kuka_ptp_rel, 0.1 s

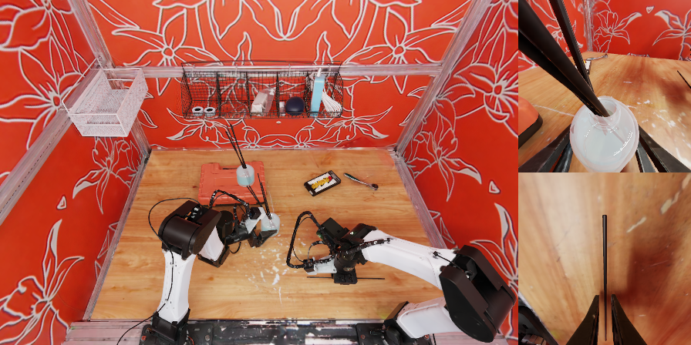R joints 38 83 43 -51 0 -50, 166 -175 23, 0 -1 -100, 100 -3 0, 16. L joints -24 124 34 76 43 10, 343 35 40, 40 -90 -18, -91 -41 0, 68. Camera -130 69 877, 65 0 -76, 0 -100 0

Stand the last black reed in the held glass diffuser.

R: PTP_REL {A1 -0.08, A2 0.28, A3 -0.47, A4 0.75, A5 0.00, A6 -0.09}
R: GRIP(16.2)
L: GRIP(59.4)
